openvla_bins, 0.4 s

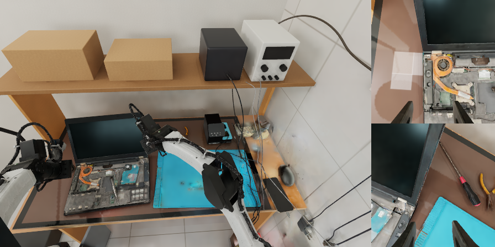R -148 88 861, -25 14 96, 83 -47 29, 45. L -485 187 773, -8 20 98, 99 -8 10, 49. Camera 822, 2 -70 -71

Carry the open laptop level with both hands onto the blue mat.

99 177 137 126 148 173 110 120 149 162 134 125 126 111
